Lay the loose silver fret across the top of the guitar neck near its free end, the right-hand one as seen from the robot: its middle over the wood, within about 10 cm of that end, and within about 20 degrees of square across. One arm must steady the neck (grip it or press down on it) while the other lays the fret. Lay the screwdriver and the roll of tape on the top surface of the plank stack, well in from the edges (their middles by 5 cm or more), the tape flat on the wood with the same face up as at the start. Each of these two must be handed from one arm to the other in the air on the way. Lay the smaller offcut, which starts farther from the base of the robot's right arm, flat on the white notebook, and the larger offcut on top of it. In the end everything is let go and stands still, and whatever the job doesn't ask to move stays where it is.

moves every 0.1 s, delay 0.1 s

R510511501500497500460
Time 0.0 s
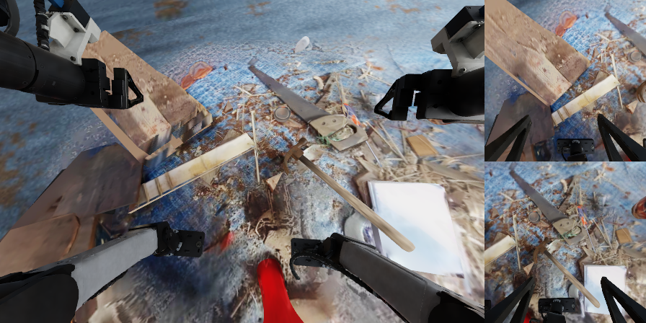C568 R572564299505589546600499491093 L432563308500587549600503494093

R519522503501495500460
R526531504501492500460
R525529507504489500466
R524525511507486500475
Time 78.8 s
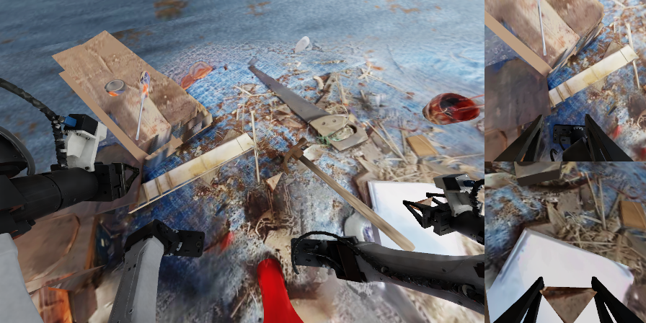C568 R619623266489577562596491528068 L428586276499586550600501500059

R503506504504500501490
R502505504504500501490
R502504504504500501490
R502504504504501501490
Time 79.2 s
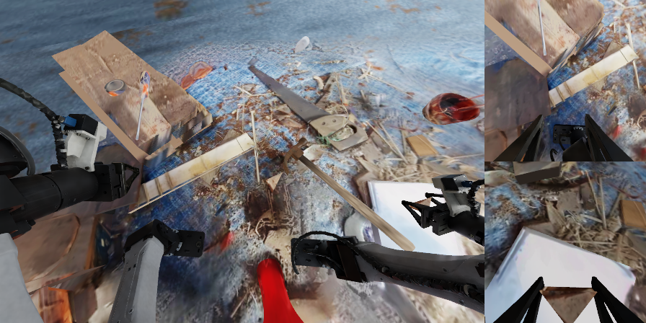C568 R619624266490577562596490528068 L428586276499586550600501500059

R501504504504501501490
R501502503503500501490
R501500502
hold
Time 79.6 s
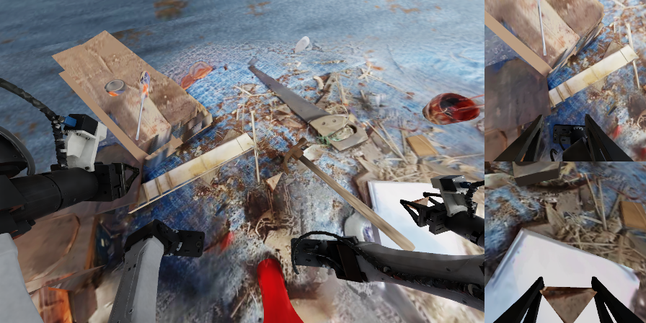C568 R620625267489575565596491527068 L428586276499586550600501500059

hold
hold
hold
R500500499
R500499499499500499518
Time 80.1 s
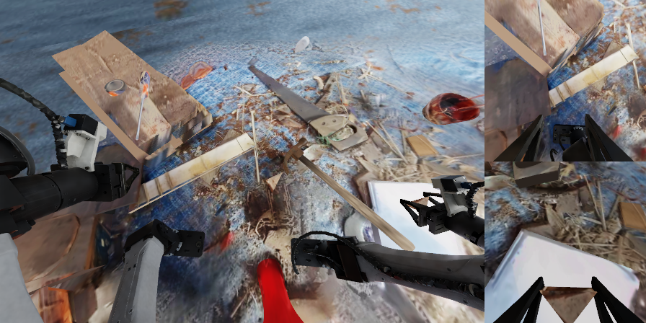C568 R620625267489575566596491527068 L428586276499586550600501500059

R500498499499500499518
R500498499499500499516
R501497499
R500483499
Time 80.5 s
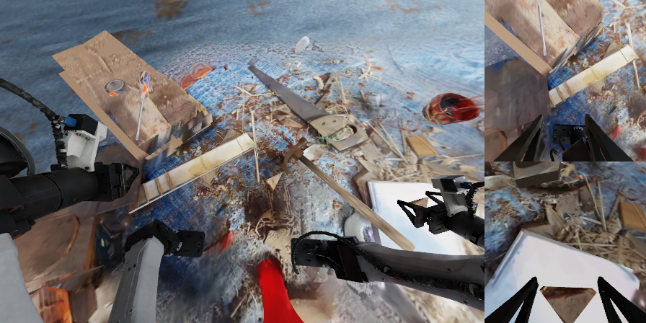C568 R620625267489575566596491527085 L428586276499586550600501500059

R500469499
R491456500499497498476
R481448500498493497476
R464461502496487496511
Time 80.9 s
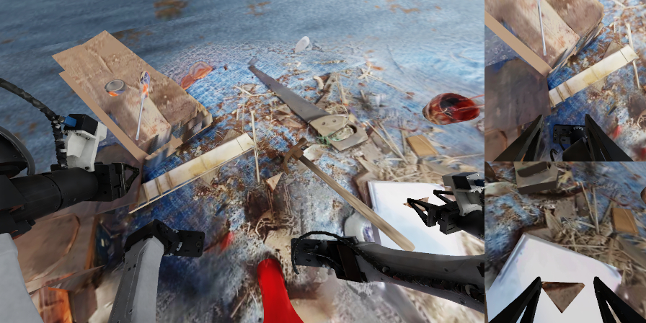C568 R620616267490575566595488528061 L428586276499586550600501500059

R451478504494482496524
R455493502493484497513
R453501499492483497476
R454502497492482495476
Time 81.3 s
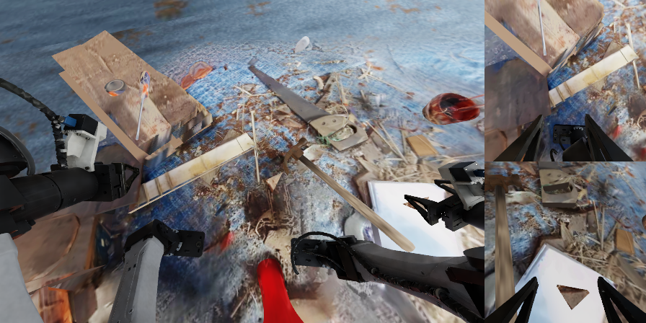C568 R609610270483577562588484544074 L428586276499586550600501500059

R460502497492485495487
R459500497492484494500
R457501497492482493500
R461503497492485495500
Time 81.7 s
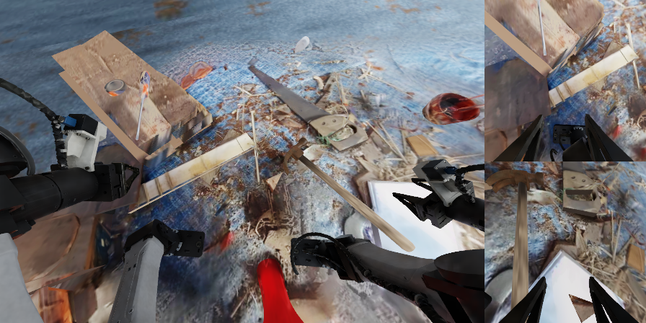C568 R597610272478580555578481559061 L428586276499586550600501500059

R459503496492484494500
R458503496492483494500
R463503495492486495500
R462502495492485494500
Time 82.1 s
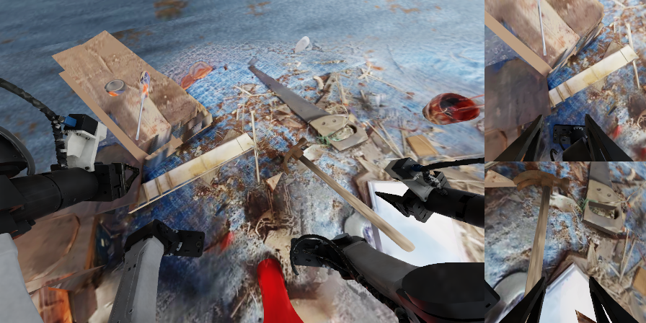C568 R587609274474583549566479572061 L428586276499586550600501500059

R460504494491484493500
R465504494492487494500
R464504493492487494500
R463504494491487493500
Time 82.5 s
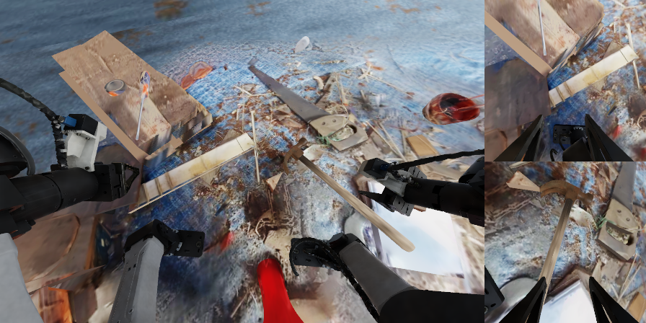C568 R575609275471587541550477584061 L428586276499586550600501500059

R467505494492489494500
R467504494492489493500
R467505494492489493500
R472505494492490493500
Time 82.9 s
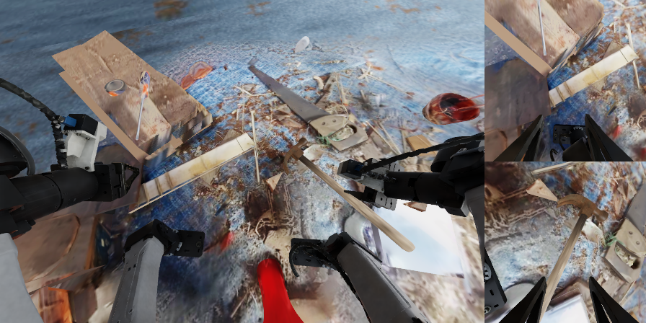C568 R563609276469590532532479592061 L428586276499586550600501500059

R472504494493490492500
R471504496493490491500
R474503497494491492500
R475502499496491491500
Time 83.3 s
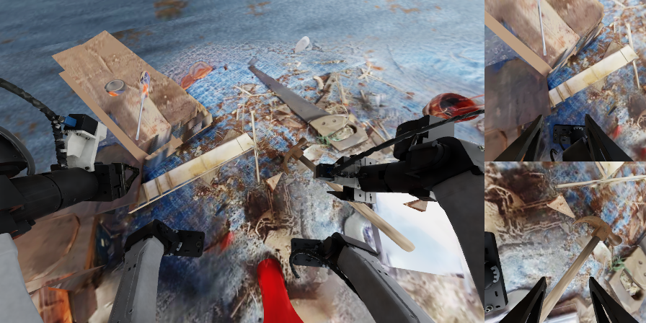C568 R550610276468593520513484598061 L428586276499586550600501500059

R475501503497491489500
R478500504498492490500
R477498508499491490500
R476497510499491490500
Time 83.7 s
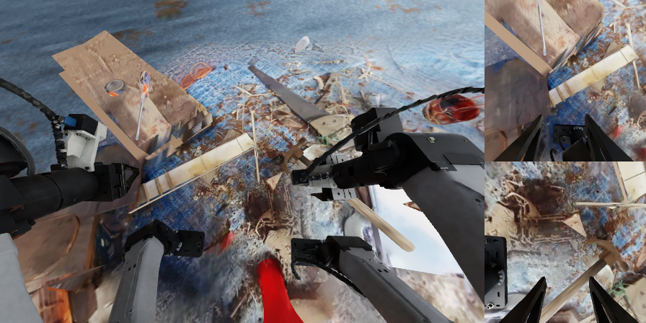C568 R539611275471595509496489599061 L428586276499586550600501500059

R478497509500491491500
R476497509500490491500
R474497509500489490500
R477497509501490491500
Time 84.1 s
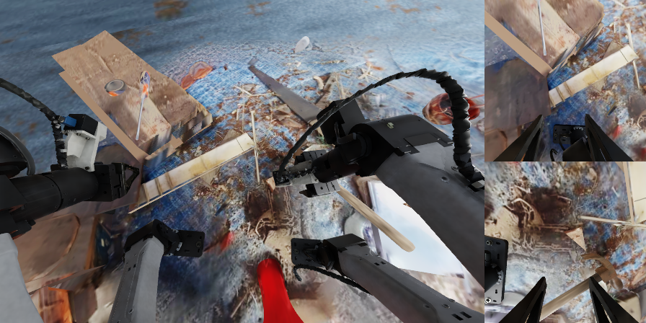C568 R528611277477597500477495597061 L428586276499586550600501500059

R477501508501490492500
R480504507501491492500
R478504508501490492500
R485502508503494494500
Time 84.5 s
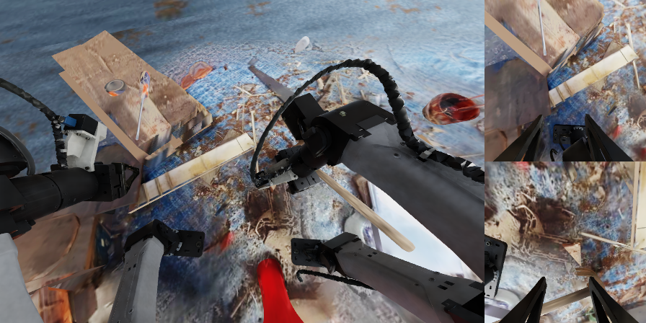C568 R518613277483598493463501593061 L428586276499586550600501500059

R494505507504497496500
R499508507505500497500
R500511506504500497500
R500513503503500496500
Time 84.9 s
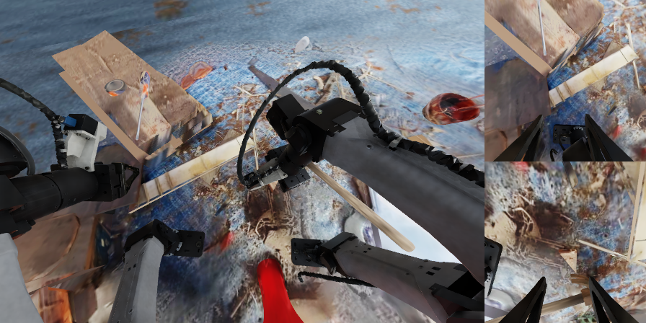C568 R515615279484599493460500592061 L428586276499586550600501500059

R501513502502500496500
R502512502503500497500
R502512502503500497500
R502511501503500497500
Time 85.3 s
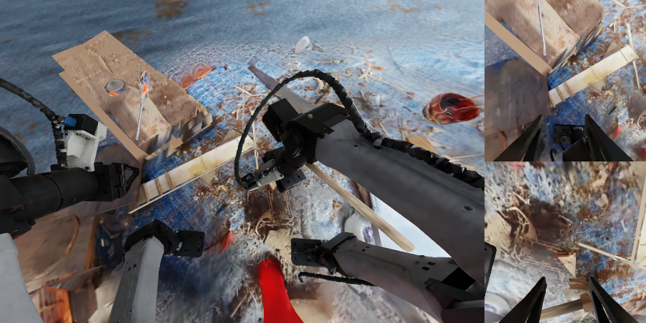C568 R515618279485599493459500591061 L428586276499586550600501500059

R502509502503500497500
R503506502503500497500
R504504501502501497500
R505503501502501496500
